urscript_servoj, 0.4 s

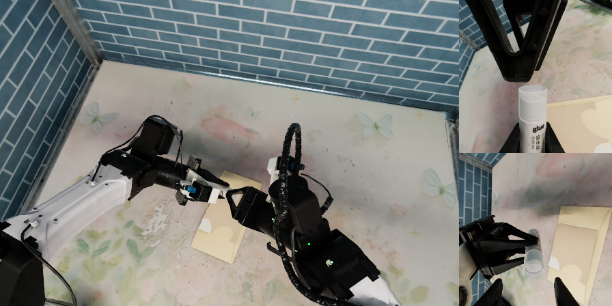R joints 41 92 68 -18 -12 55, 323 17 181, 42 64 -65, 2 -72 -69, 51. L joints -14 106 67 -22 60 83, 349 63 132, 2 -90 -44, -90 17 -40, 24. Camera 159 6 763, 41 8 -91, 19 -98 0
servoj([0.7102, 1.5982, 1.1825, -0.3087, -0.2065, 0.9563]) # right
rq_move(115) # right
servoj([-0.2445, 1.8416, 1.1775, -0.3903, 1.0484, 1.4493]) # left
rq_move(188) # left

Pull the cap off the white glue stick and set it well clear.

servoj([0.7236, 1.6520, 1.1702, -0.2460, -0.1916, 0.9680]) # right
rq_move(112) # right
servoj([-0.2445, 1.8416, 1.1775, -0.3859, 1.0522, 1.4493]) # left
rq_move(221) # left
